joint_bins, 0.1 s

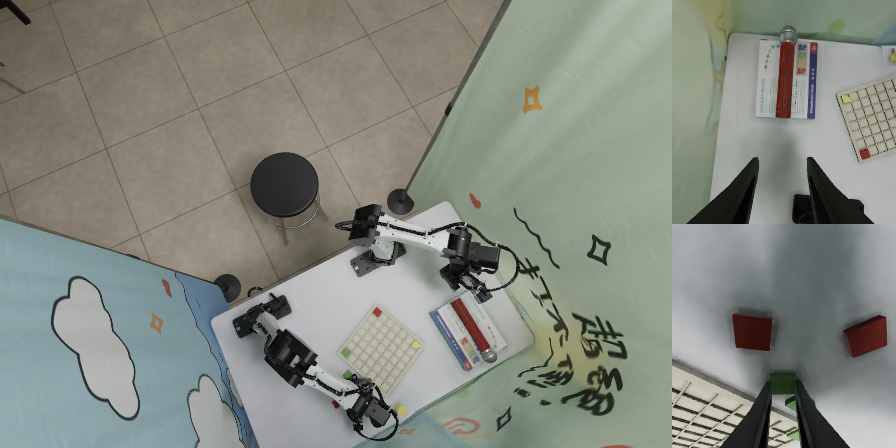R joints 28 121 86 -56 0 51, 343 -49 13, -1 0 -100, -40 -92 0, 24. L joints 49 67 67 -68 20 40, 206 378 198, 48 3 -88, 8 -100 1, 50. Camera 133 -10 1358, -22 11 -97, 46 89 0

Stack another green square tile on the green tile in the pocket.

128 124 128 128 128 128 36 128 128 128 128 128 128 135
